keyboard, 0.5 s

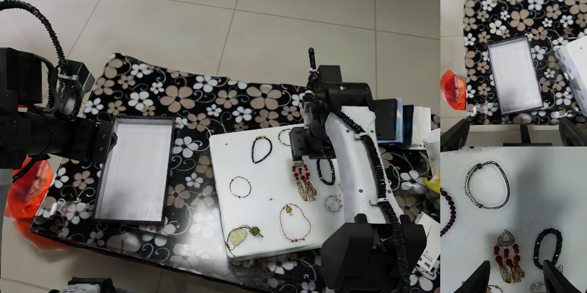R 208 660 310, 5 100 6, 100 -5 4, 58. L -239 489 272, 10 87 48, 97 2 -23, 94. Camera 812, 0 89 45, 100 0 0

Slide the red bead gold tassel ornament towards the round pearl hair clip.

R> a1 f14 w1
